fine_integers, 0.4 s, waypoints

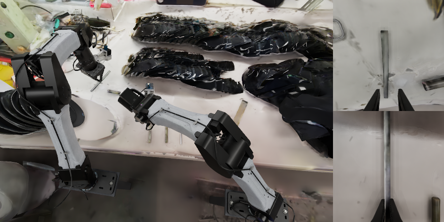R 294 123 15, 40 7 -91, 12 -99 -2, 9. L 417 388 42, -3 2 -100, -41 -91 -1, 27. Camera -1 3 733, 40 7 -91, 15 -99 -1
29424,12307,1509,-30275,-1721,-6358,875,41738,38770,4187,-30596,6548,445,2727

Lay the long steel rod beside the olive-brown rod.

29067,11973,986,-30472,-1755,-6197,0,42392,39017,4669,-30664,6633,-96,2804
